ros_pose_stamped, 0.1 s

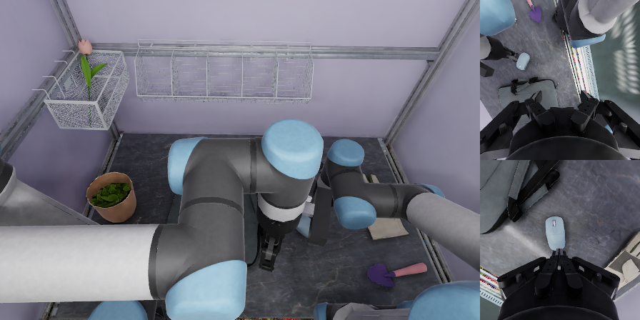R 328 -177 96, 0 0 -100, 65 -76 0, 1. L 140 1 320, 0 -2 -100, -96 28 -1, 85. Camera -101 80 862, 64 -2 -77, 0 -100 3
right_pose: {position: {x: 0.3276, y: -0.1772, z: 0.0961}, orientation: {x: 0.937, y: 0.349, z: -0.003, w: 0.000}}
right_gripper: {position: 0.0011}
left_pose: {position: {x: 0.1402, y: 0.0008, z: 0.3200}, orientation: {x: 0.599, y: -0.800, z: 0.009, w: 0.006}}
left_gripper: {position: 0.0849}

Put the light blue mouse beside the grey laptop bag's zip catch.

right_pose: {position: {x: 0.3290, y: -0.1742, z: 0.0941}, orientation: {x: 0.935, y: 0.356, z: -0.003, w: 0.000}}
right_gripper: {position: 0.0411}
left_pose: {position: {x: 0.1402, y: 0.0008, z: 0.3199}, orientation: {x: 0.599, y: -0.800, z: 0.009, w: 0.005}}
